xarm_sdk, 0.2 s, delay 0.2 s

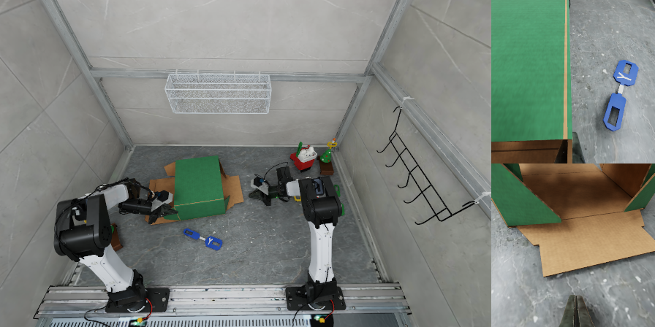R 413 -93 13, 11 89 -45, 99 -11 3, 0. L 293 221 83, 10 -85 -52, -99 -12 1, 3. Camera -124 -42 876, 65 -2 -76, -1 -100 2
right.set_servo_cartesian([412.7, -93.4, 12.6, 176.1, -63.3, 87.1])
right.set_gripper_position(0)
left.set_servo_cartesian([292.6, 221.4, 83.3, 178.6, -58.8, -81.7])
left.set_gripper_position(23)

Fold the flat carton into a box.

right.set_servo_cartesian([399.9, -91.9, 12.1, 180.7, -64.9, 84.0])
left.set_servo_cartesian([293.7, 221.3, 75.3, 181.8, -58.3, -85.4])
left.set_gripper_position(0)
